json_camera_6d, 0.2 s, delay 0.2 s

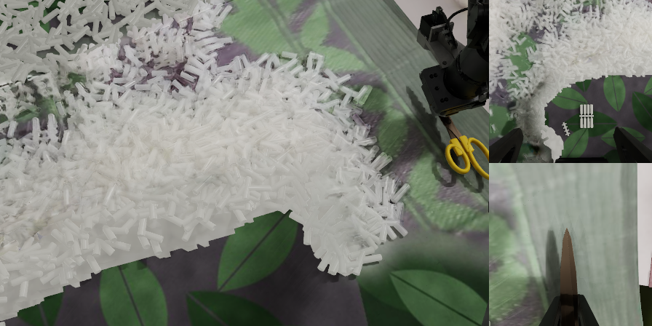R 301 -88 919, -5 30 95, 95 -28 13, 17. L -311 108 509, -11 4 99, 96 -24 12, 92. Camera 807, 0 -46 -89
{"right": {"position": [0.301, -0.088, 0.919], "rotation": [-0.305, -0.914, 0.268, 0.951, -0.278, 0.135], "gripper": 0.017}, "left": {"position": [-0.311, 0.108, 0.509], "rotation": [-0.243, -0.970, 0.011, 0.963, -0.240, 0.121], "gripper": 0.092}}

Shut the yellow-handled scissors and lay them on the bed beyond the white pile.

{"right": {"position": [0.305, -0.074, 0.940], "rotation": [-0.287, -0.912, 0.292, 0.957, -0.257, 0.139], "gripper": 0.000}, "left": {"position": [-0.311, 0.108, 0.509], "rotation": [-0.243, -0.970, 0.010, 0.963, -0.240, 0.121], "gripper": 0.092}}
